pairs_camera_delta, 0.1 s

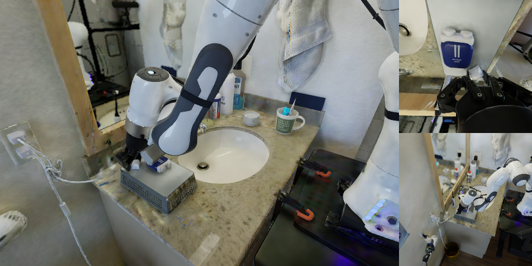R -219 99 701, -34 67 66, -53 44 -73, 44. Camera 516, -1 -86 -51

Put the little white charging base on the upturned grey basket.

position x=+0 y=+0 z=+0 rotation rx=+0.0 ry=+0.1 rz=+0.1 grip=-40
